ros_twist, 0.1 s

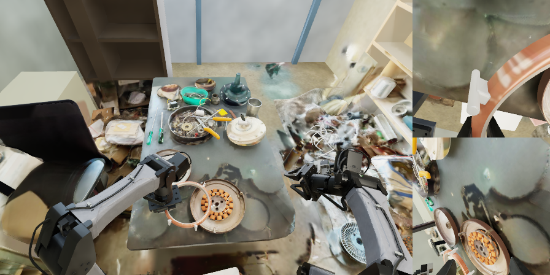R 299 -310 187, 53 46 -72, -55 -46 -70, 51. L 239 135 116, -5 6 -100, 29 -96 -7, 13. Camera -43 16 825, 65 -4 -76, -4 -100 2

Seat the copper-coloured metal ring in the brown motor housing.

right_twist: {linear: {x: 0.000, y: 0.000, z: 0.000}, angular: {x: 0.00, y: 0.00, z: 0.00}}
right_gripper: {position: 0.051}
left_twist: {linear: {x: 0.039, y: -0.118, z: -0.007}, angular: {x: 0.00, y: -0.03, z: -0.28}}
left_gripper: {position: 0.000}
